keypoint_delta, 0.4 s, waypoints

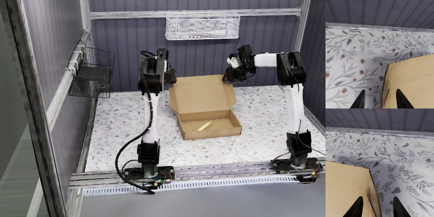R 339 731 1560, -44 69 58, 90 27 35, 42. L 31 718 1511, 24 66 71, 96 -27 -7, 41. Camera 889, 0 50 87, 100 0 0

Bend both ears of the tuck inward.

R471490493548515528535494509 L532496504444518508460498493
